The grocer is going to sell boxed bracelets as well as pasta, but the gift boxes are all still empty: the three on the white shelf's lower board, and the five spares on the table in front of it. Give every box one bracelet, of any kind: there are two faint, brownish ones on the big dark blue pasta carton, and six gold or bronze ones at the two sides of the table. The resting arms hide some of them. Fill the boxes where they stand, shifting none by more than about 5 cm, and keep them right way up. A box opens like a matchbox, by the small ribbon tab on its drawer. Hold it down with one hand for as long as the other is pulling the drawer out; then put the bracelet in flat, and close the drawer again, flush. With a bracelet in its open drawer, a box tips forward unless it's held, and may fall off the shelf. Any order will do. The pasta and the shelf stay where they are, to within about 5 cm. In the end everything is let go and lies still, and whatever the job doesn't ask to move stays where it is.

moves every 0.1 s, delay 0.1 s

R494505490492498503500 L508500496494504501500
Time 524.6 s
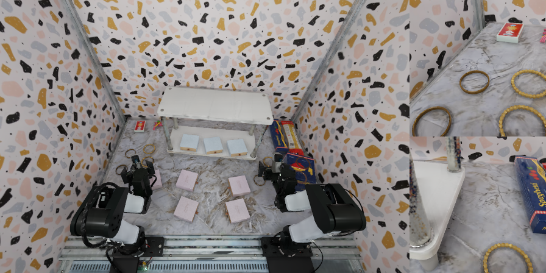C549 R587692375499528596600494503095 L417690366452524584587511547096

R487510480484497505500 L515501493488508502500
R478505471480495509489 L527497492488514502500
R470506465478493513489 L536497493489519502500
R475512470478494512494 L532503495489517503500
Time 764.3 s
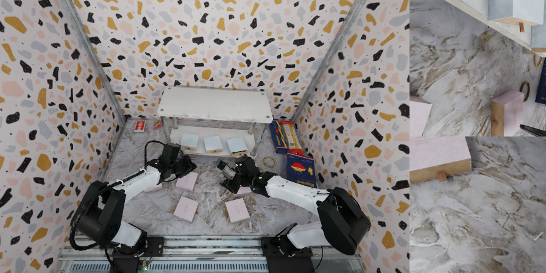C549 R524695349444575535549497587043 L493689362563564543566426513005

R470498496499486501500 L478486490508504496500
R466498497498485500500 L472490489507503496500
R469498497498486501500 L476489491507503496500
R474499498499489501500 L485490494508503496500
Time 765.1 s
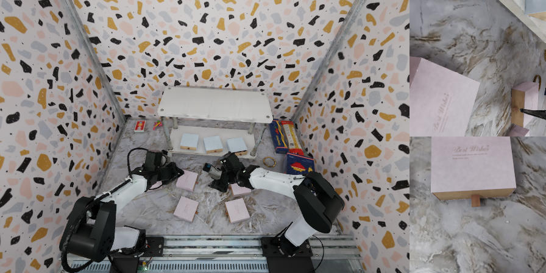C549 R511699348442579520532499595043 L479693355564564542566426514005

R483495501501496503500 L497487505510502497500
R483496501501496503500 L498485506511502496500
R482495502501496503500 L498486506511502496500
R484494502501496504500 L498485506511501496500
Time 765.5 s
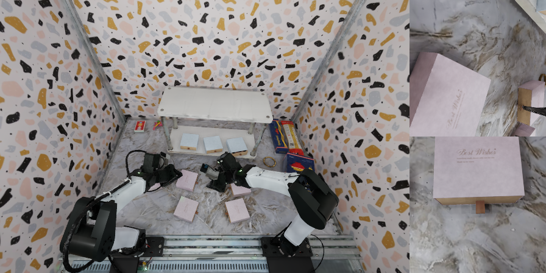C549 R509701348442579519529499596043 L477695354563565542566426514005

R487492502501497504500 L500482508511502497500
R489491501501497504500 L502480509511502497500
R490491501501498504500 L503479509511502496500
R490491501501498504500 L503479509510501496500
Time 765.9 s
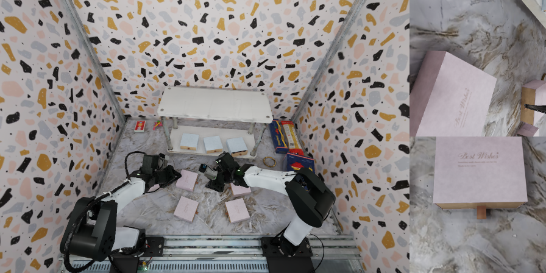C549 R507701348442579518528499596043 L476697353563565542566426514005

R490492500501498504500 L503479509510501496500
R491492500501498504500 L503480508510501497500
R491492500501498504500 L503480508510501497500
R491492500501498504500 L503480508510501496500
R491492500501498504500 L503480508510501496500
R491492500501498503500 L503480508510501497500
R492493500501498503500 L503480508510501497500
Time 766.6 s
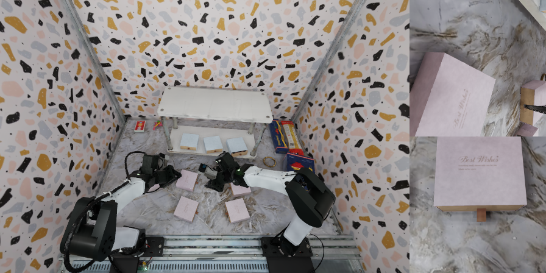C549 R507701348441579518528499596043 L476696354563564543566426513005

R494494500 L503480508509501497500
R496496500 L503480508509501497500
R497497500 L503480508510501497500
R497497501 L503480508510501497500
R497497500 L503480508510501497500
R497497500 L503481508509501497500
R497497500 L503480508509501497500
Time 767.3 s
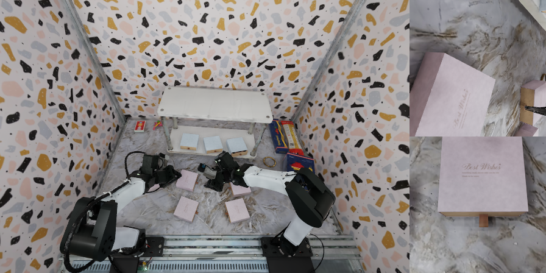C549 R506700348440578518527499596043 L476696354564564543566426513005

R497497500 L503483507508501497500
R497497500 L502485506507501497500
R497497501 L502485506507501497500
R498497501 L502486506507501497500
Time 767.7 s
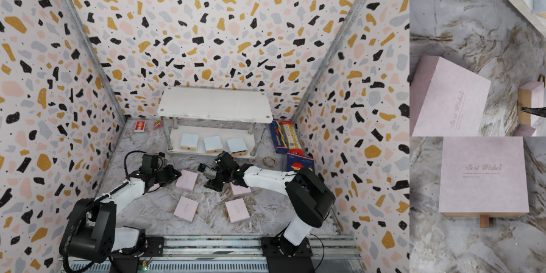C549 R505700348439578517527499596043 L476695354564563544566426512005

R498498501 L502486506507501497500
L502486506507501497500
L502487505506501498500
L502487505506501498500
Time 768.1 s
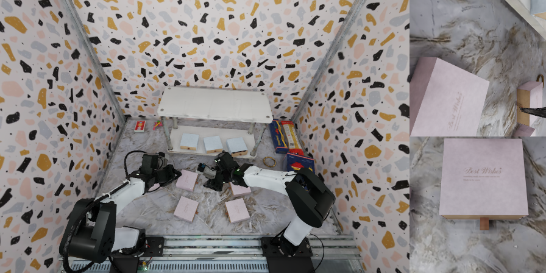C549 R505699348439577518526499596043 L476695355564563544565425511005

L502487505506501498500
R492507506501500501500 L506496514509501497500
R484513511502500502500 L511504523512501497500
R479523513 L512516522511501497500
R478528513 L510522517508501497500
R480524512 L507516513507500497500
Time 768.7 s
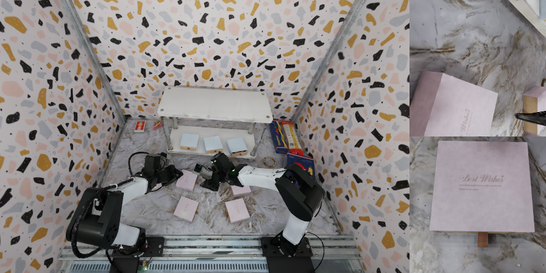C549 R500705350438577517525499597043 L477701358565561545565425509005

R481518512 L505510512507500497500
R486511510501503501500 L501508504503499499500
R489507508500503500500 L497512495497498502500
R495504506500503499500 L494519488492497504500
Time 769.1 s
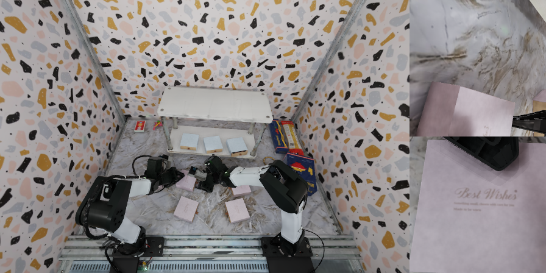C549 R494712352438577516523499597043 L478706359566559547564424507005

R498502504500503499500 L491526483489496506500
R499501503500502500460 L492525483489497505500
R499500503500502500460 L492525483489497505500
R499500502500502500479 L493525483489497505500
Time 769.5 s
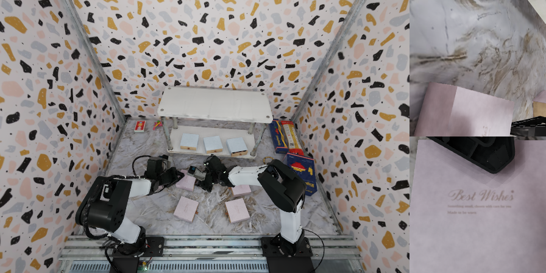C549 R494713353438577516524499597015 L478706359565559547564424506005

R499500501500502500492 L493525482488497505500
R499500501500502500491 L492525482488497505500
R499500502500502500491 L492525482488497505500
R505499501 L493525482488497505500
R512499501500502501491 L493525483488497505500
R522499497 L493525483488497505500
R532499492501501501492 L492525483488497505500
R540499488 L492525483488497506500
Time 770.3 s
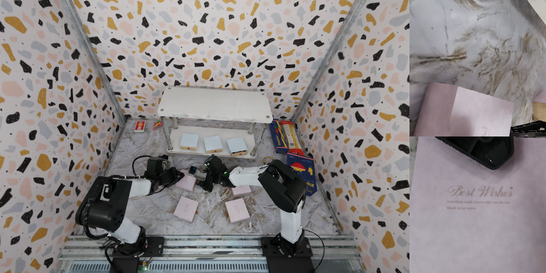C549 R496713352438577517525499597009 L478706359566559547564424506005

R542500487 L492525482488497506500
R541500487499500500491 L492525482488497506500
R540501487 L492525483488497506500
R536501489499501499492 L492525483489497505500
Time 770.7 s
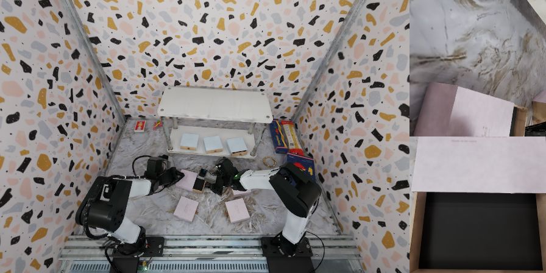C549 R507713349438576517525499597009 L478706359566559547564424506005

R532502490 L492525483489497505500
R522501493 L492525482488497506500
R515501495 L492525483488497506500
R512501496499502499516 L491525483488497506500
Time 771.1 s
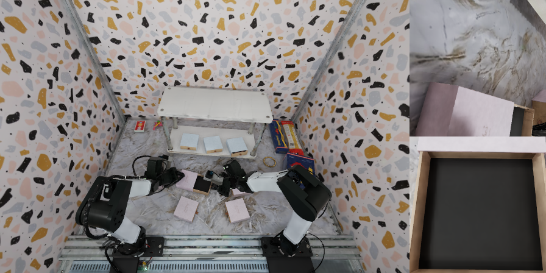C549 R514713347438576517525499597009 L478706359566559547564423506005

R511501496499502499516 L491525483489497506500
R511502496499502499512 L491525484489497506500
R510501497 L491525483489497506500
R510500497 L491525483488497506500
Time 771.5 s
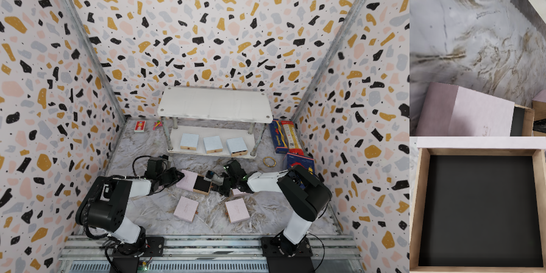C549 R514713347438576517525499597023 L478706359566559547564423506005

R510500497 L491525483489497506500
R517492493497504497500 L491525483489497506500
R525484488494507494500 L491525483489497506500
R536478484494512494500 L491525483489497506500
R544478481494516493500 L491525483489497506500
R548487480493518493500 L492524484489497506500
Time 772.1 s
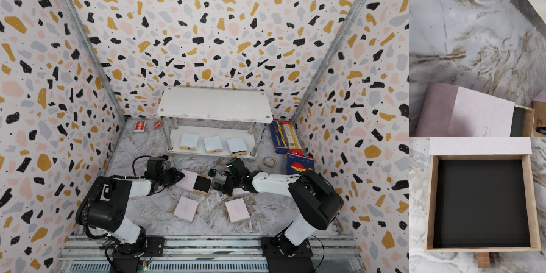C549 R519704346439576520530499595023 L478706359566559547564423506005

R552498477492518492500 L492524484489497506500
R554505476491518492500 L492524484489497506500
R557507473491519492500 L492524484489497506500
R545507479493515494500 L492524484489497506500
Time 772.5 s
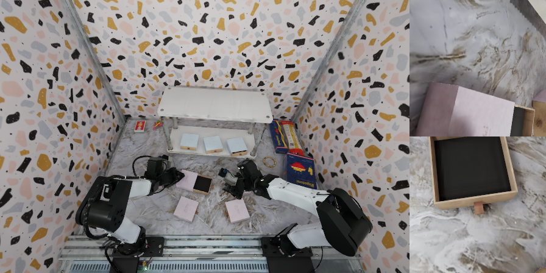C549 R530700341444579525542500591023 L478706359566559547564423506005

R545508479493514494500 L492524484489497505500
R547510479492514494500 L492524484489497505500
R554510476492516494500 L492524484489497506500
R542509479493513495500 L492524484489497506500
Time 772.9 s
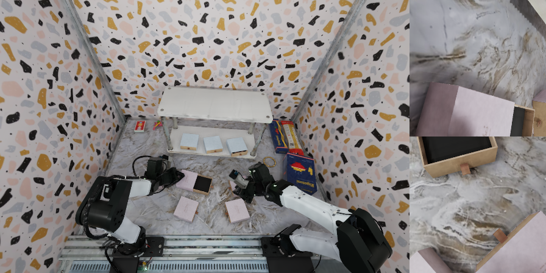C549 R542698337449580530552502585023 L478706359566559547564423506005

R542509486493512496507 L492524484489497506500
R545510493493513496507 L492524484489497505500
R550509496493514497500 L492524484489497506500
R543506503496512497500 L492524484489497506500
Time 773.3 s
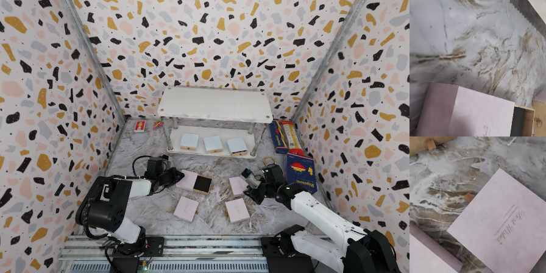C549 R554697338455581536565502576029 L478706359566559547564423506005

R536505509497511497500 L492524484489497505500
R532502517498511497500 L492524484489497505500
R525499517499509498500 L492524484489497506500
R525495523500510498507 L492524484489497506500
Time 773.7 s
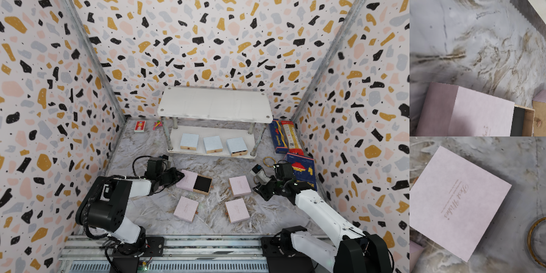C549 R566698343462583540575502566029 L478706359566559547564423506005

R527495527501511498507 L492524484489497506500
R531495532501514497500 L492524484489497506500
R526496527501512497500 L492524484489497506500
R527496527500512497500 L492524484489497506500
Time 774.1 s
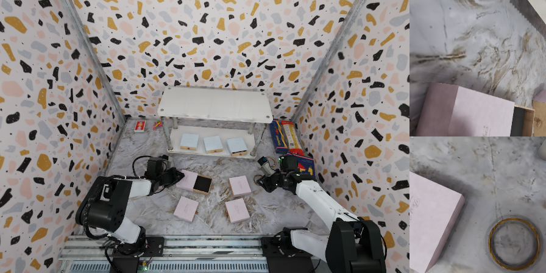C549 R573696352467584544582502558036 L478706359566559547564423506005

R531497529499514497500 L492524484489497506500
R536497533498517497500 L492524484489497506500
R531498526498514497500 L492524484489497506500
R530499525498514497500 L492524484489497506500
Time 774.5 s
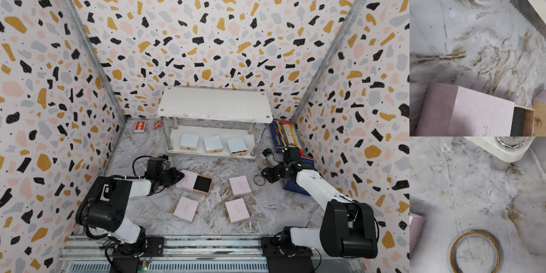C549 R581695364475585546588501547036 L478706359566559547564423506005

R530500525498514497500 L492524484489497506500
R531501526498515498500 L492524484489497506500
R529500523498514498500 L492524484489497506500
R523500515498512498500 L492524484489497506500
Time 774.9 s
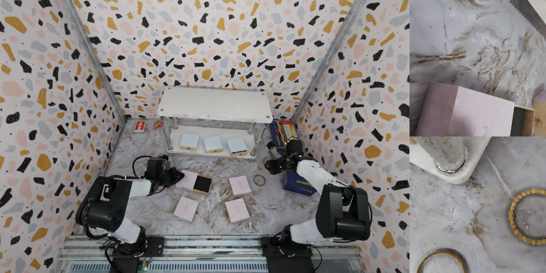C549 R588695373480586548593500538036 L478706359566559547564423506005

R518503512498509498500 L492524484489497506500
R515507509498508498500 L492524484489497506500
R514509509498508499500 L492524484489497506500
R514508507499507499500 L492524484489497506500
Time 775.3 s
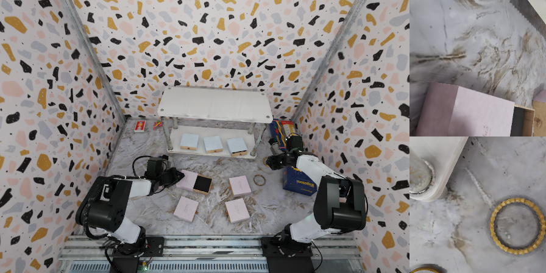C549 R590696377483586548594500534036 L478706359566559547564423506005

R514505507499507499500 L492524484489497506500
R513503508500506498500 L492524484489497506500
R512503508499506498500 L492524484489497506500
R512504507499506499500 L492524484489497506500
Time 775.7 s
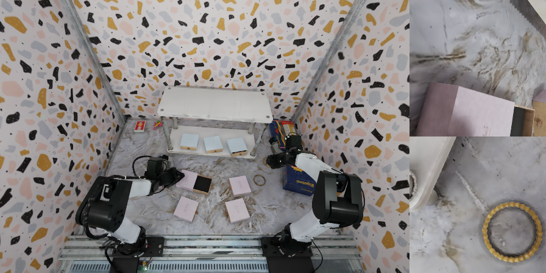C549 R591698379484586548595500532036 L478706359566559547564423506005

R511504504499506499500 L492524484489497505500
R510503501499505499500 L492524484489497506500
R510502499499505499500 L492524484489497506500
R510501499499505499500 L492524484489497506500
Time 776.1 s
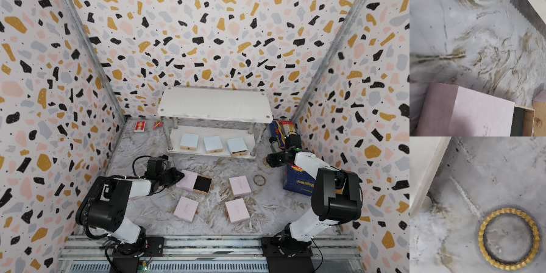C549 R591699381484586548595500531036 L478706359566559547564423506005

R510501499499505499500 L492524484489497506500
R509502498499505499500 L492524484489497505500
R509502498499504499500 L492524484489497506500
R509502498499504499500 L492524484489497506500
R509502498498504499500 L492524484489497506500
R509502497498504499500 L492524484489497506500
R508502497498504499500 L492524484489497506500
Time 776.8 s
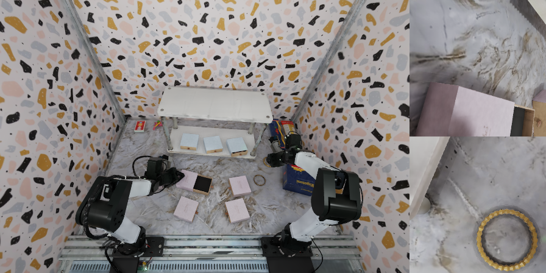C549 R592699382485586548595500530036 L478706359566559547564423506005

R508502497498504499500 L492524484489497506500
R508503496498504499500 L492524484489497506500
R508502497498504499500 L492524484489497506500
R508503497498504499500 L492524484489497506500
R508503496498504499500 L492524484489497506500
R508503496498504499500 L492524484489497506500
R508502496498504499500 L492524484489497506500
R508502496498504499500 L492524484489497506500
R508503496498504499500 L492524484489497506500
R508502497498504499500 L492524484489497506500
R508503496498504499500 L492524484489497506500
R508502497498504499500 L492524484489497506500
R508503496498504499500 L492524484489497506500
R508503496498504499500 L492524484489497506500
R508503496498504499500 L492524484489497506500
R505509507500504498512 L492524484489497506500
R502516517503504498512 L492524484489497506500
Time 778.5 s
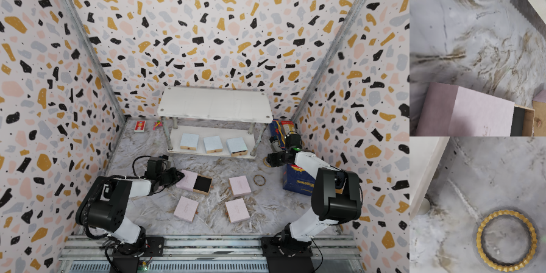C549 R592699382485586549595500530038 L478706359566559547564423506005

R499526522503504498506 L492524484489497506500
R497530523503503498500 L492524484489497506500
R496528516502502499500 L492524484489497506500
R499525509 L492524484489497505500
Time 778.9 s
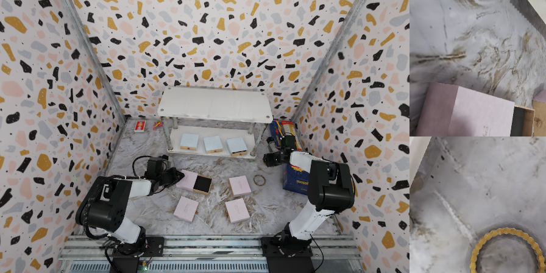C549 R591707387486586549596499529047 L478706359566559547564423506005

R502519503501503497500 L492524484489497506500
R504517498500503495500 L492524484489497506500
R501518494498502496500 L492524484489497506500
R500519491497502498500 L492524484489497506500
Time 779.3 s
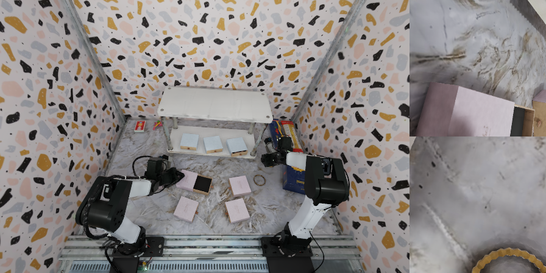C549 R591712390488585552596496528047 L478706359566559547564423506005

R500521488495502499500 L492524484489497506500
R500522485493502500500 L492524484489497506500
R500522485493501500500 L492524484489497506500
R500523484493501500500 L492524484489497506500
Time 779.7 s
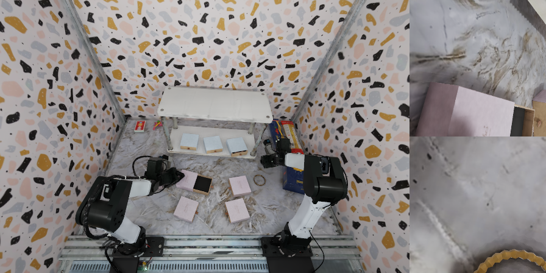C549 R591714390489585551596496528047 L478706359566559547564423506005

R500522484492501500460 L492524484489497506500
R500522483492501500460 L492524484489497506500
R502522482491502499472 L492524484489497506500
R503522481491502498492 L492524484489497506500
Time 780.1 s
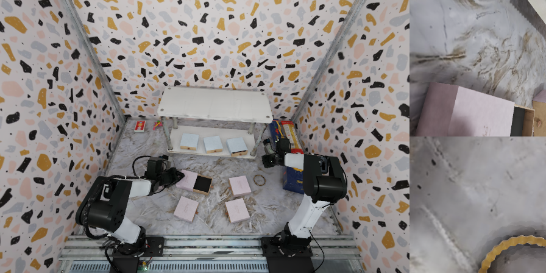C549 R590715391487584552596497529007 L478706359566559547564423506005

R503522481491502498494 L492524484489497506500
R503522481491502498494 L492524484489497506500
R503522481491502498494 L492524484489497506500
R501508477490499501494 L492524484489497506500
R499494473488496504494 L492524484489497506500
R498478463487487503494 L492524484489497506500
R496463455487480503494 L492524484489497506500
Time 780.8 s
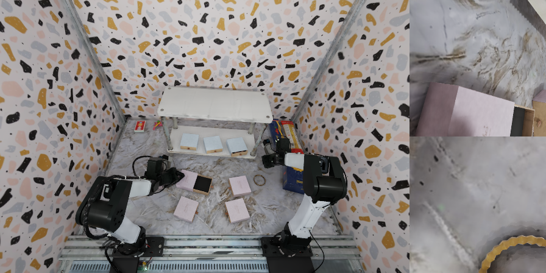C549 R590714387485588546595500531007 L478706359566559547564423506005

R497455446491474502494 L492524484489497506500
R497451443496470502494 L492524484489497506500
R496461441498471502494 L492524484489497506500
R493472441497472503494 L492524484489497506500
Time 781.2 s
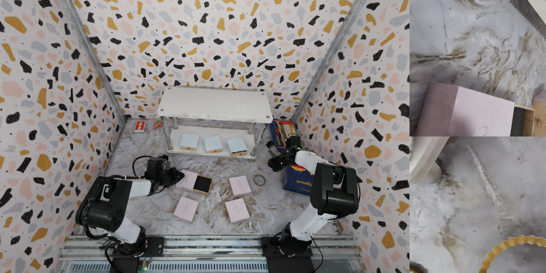C549 R592703375477590537587502549007 L478706359566559547564423506005

R490484443496475503494 L492524484489497506500
R481489444495476503494 L492524484489497506500
R473489446495477503494 L492524484489497505500
R471487453496480502494 L492524484489497506500
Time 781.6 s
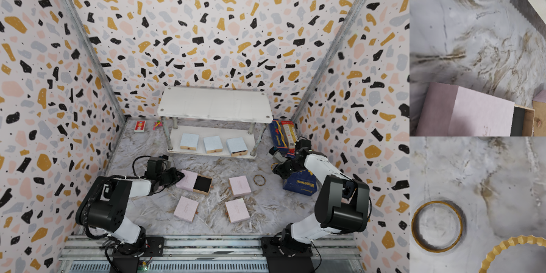C549 R592697362470591528574504567007 L478706359566559547564423506005

R463488464497480502494 L492524484489497506500
R455491472497480502494 L492524484489497506500
R456494478497482502494 L492524484489497506500
R457495483497484502494 L492524484489497506500
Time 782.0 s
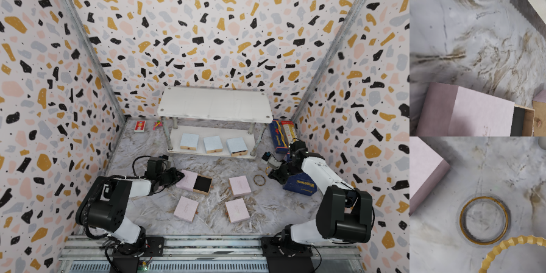C549 R581694354466592521559504580007 L478706359566559547564423506005

R457494487497484502494 L492524484489497506500
R457493490498484502494 L492524484489497506500
R456493493497484502494 L492524484489497506500
R456493495496485502494 L492524484489497506500
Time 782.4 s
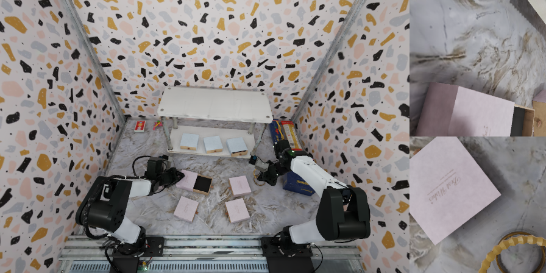C549 R567694351463592512542505591007 L478706359566559547564423506005

R456493495496485502494 L492524484489497506500
R457493493495485502494 L492524484489497506500
R457492492495484502494 L492524484489497506500
R458492491494485502494 L492524484489497506500
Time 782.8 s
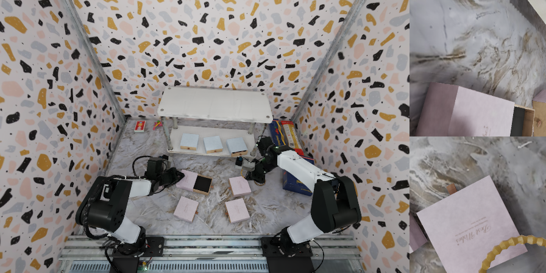C549 R553694351462592503524507597007 L478706359566559547564423506005

R457492491494484502494 L492524484489497506500
R456492489494483502494 L492524484489497506500
R458492489494483502494 L492524484489497506500
R458492489494482502494 L492524484489497506500
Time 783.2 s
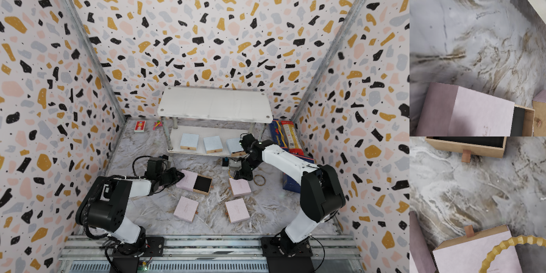C549 R538694351463593493507510599007 L478706359566559547564423506005

R458492489493482502494 L492524484489497506500
R459492488493482502494 L492524484489497506500
R459493487493482502494 L492524484489497506500
R463493486493483501494 L492524484489497506500
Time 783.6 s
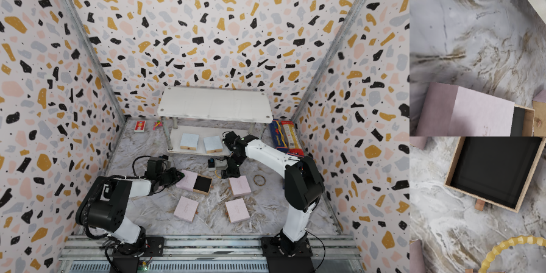C549 R522693351465592483487513598007 L478706359566559547564423506005

R467494486494485501494 L492524484489497506500
R475494486494488501494 L492524484489497506500
R482497485494492501494 L492524484489497506500
R486499486495495501494 L492524484489497506500
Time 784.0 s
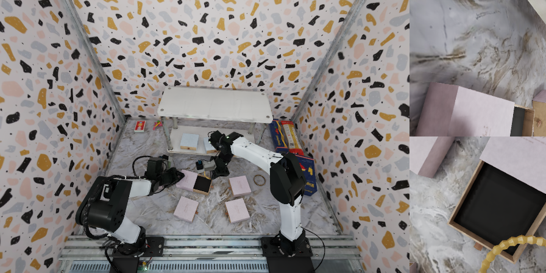C549 R512693350467592478475514596007 L478706359566559547564423506005

R488500486496497501494 L492524484489497506500
R489500487496499501494 L492524484489497506500
R489499491497500502494 L492524484489497506500
R490499493497501502494 L492524484489497506500
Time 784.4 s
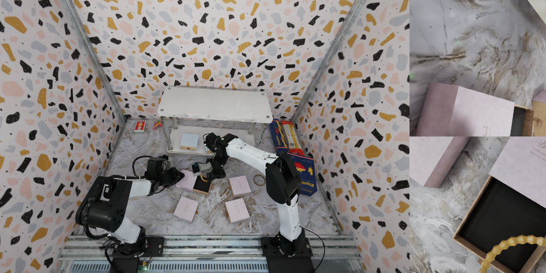C549 R509695348469592476471515595007 L478706359566559547564423506005

R490500493497501502494 L492524484489497506500
R490500493497501502494 L492524484489497506500
R490499493497500502494 L492524484489497506500
R493498493497501502494 L492524484489497506500
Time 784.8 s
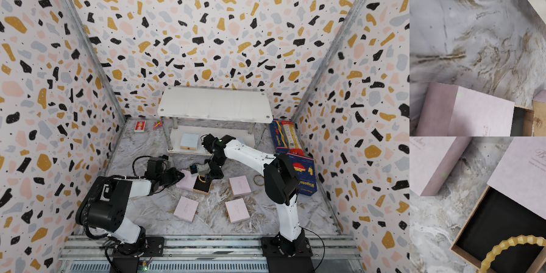C549 R506696347468592477472514595007 L478706359566559547564423506005

R495497494497501502494 L492524484489497506500
R497496494497501502494 L492524484489497506500
R498496493497500501494 L492524484489497506500
R499496493496500501494 L492524484489497506500
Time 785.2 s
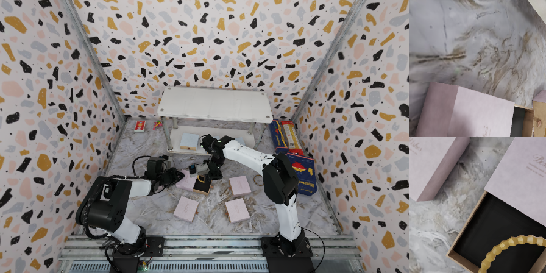C549 R505697347467592478472513595007 L478706359566559547564423506005

R499496493496500501494 L492524484489497506500
R499496493496500501494 L492524484489497506500
R499496493496500501494 L492524484489497506500
R499496493496500501494 L492524484489497506500
R499496493497500501494 L492524484489497506500
R500496494 L492524484489497506500
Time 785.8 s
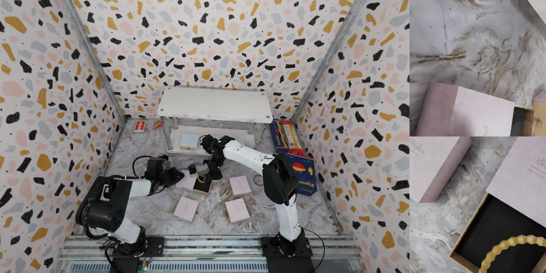C549 R505696347467591476472514595007 L478706359566559547564423506005

R500497496 L492524484489497505500
R500497497 L492524484489497506500
R500498497 L492524484489497506500
R500498497 L492524484489497506500
R500498497 L492524484489497506500
R500498497 L492524484489497506500
R500498498 L492524484489497506500
R501498498 L492524484489497506500
R501498498 L492524484489497506500
R501498498 L492524484489497506500
R501498498 L492524484489497506500
R501498498 L492524484489497506500
R501498498 L492524484489497506500
R501498498 L492524484489497506500
R500498498 L492524484489497506500
R500498499 L492524484489497506500
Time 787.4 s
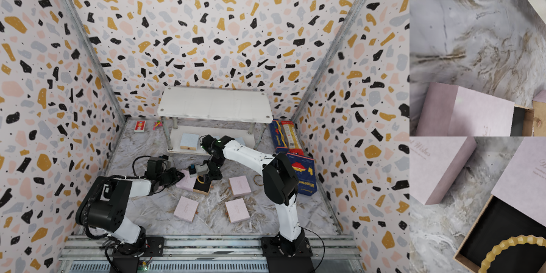C549 R505696346467591475472516595007 L478706359566559547564423506005

R500498499 L492524484489497506500
R500504495495501500494 L492524484489497506500
R499511491490502501494 L492524484489497506500
R499511492490502501494 L492524484489497506500
R500515492490502500494 L492524484489497506500
R501516492491501499494 L492524484489497506500
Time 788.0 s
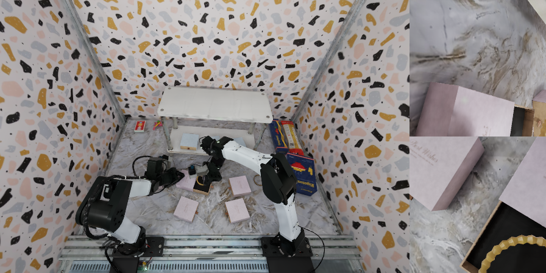C549 R504698344466589469472522594007 L478706359566559547564423506005

R502513494493501499494 L492524484488497506500
R503514496495501499494 L492524484489497506500
R503513498497501499494 L492524484489497506500
R503513499 L492524484489497506500
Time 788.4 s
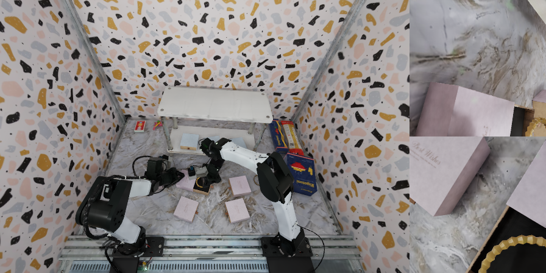C549 R504700342466587465472526592007 L478706359566559547564423506005

R502516500 L492524484489497506500
R501517500 L492524484489497506500
R502517499 L492524484489497506500
R502515499499500498494 L492524484488497506500
